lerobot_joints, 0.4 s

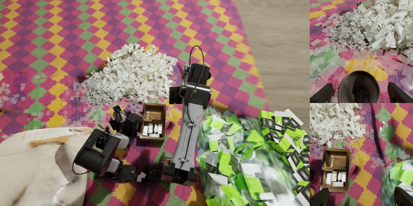R joints -13 77 98 -83 -5 -12, 279 -181 311, 47 -1 -88, 1 -100 2, 92. L joints -23 85 12 32 -49 -31, 296 144 55, 76 49 -42, 54 -84 -2, 77. Camera -95 -44 969, 46 -2 -89, 1 -100 2
{"right_j1.pos": -13.1, "right_j2.pos": 77.4, "right_j3.pos": 98.2, "right_j4.pos": -83.2, "right_j5.pos": -5.5, "right_j6.pos": -12.4, "right_grip.pos": 100, "left_j1.pos": -23.1, "left_j2.pos": 84.8, "left_j3.pos": 12.2, "left_j4.pos": 32.4, "left_j5.pos": -48.7, "left_j6.pos": -30.8, "left_grip.pos": 84}

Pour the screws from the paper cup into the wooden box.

{"right_j1.pos": -13.1, "right_j2.pos": 77.4, "right_j3.pos": 98.2, "right_j4.pos": -83.2, "right_j5.pos": -5.5, "right_j6.pos": -12.4, "right_grip.pos": 100, "left_j1.pos": -21.7, "left_j2.pos": 85.9, "left_j3.pos": 11.8, "left_j4.pos": 33.8, "left_j5.pos": -46.6, "left_j6.pos": -30.4, "left_grip.pos": 85}
